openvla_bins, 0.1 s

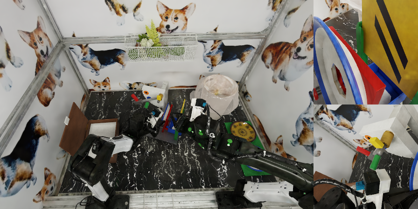R 80 45 685, -53 -46 71, 71 22 67, 35. L 31 95 889, 77 -25 59, 60 60 -53, 4. Camera 894, -1 -63 -77

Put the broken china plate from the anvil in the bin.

128 128 128 128 128 128 98 128 128 128 128 128 128 0
